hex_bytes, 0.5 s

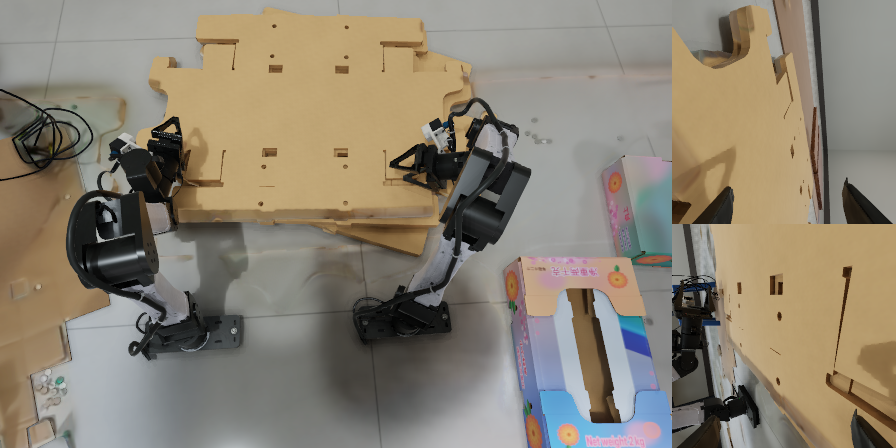R 182 891 477, -83 53 17, 54 84 2, 77. L -329 878 556, 6 22 97, 18 -96 20, 66. Camera 1007, 3 93 36, 100 -4 0

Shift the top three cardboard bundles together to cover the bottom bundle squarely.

7FC8027FE7F77F88092727FE7B07E483681478148A
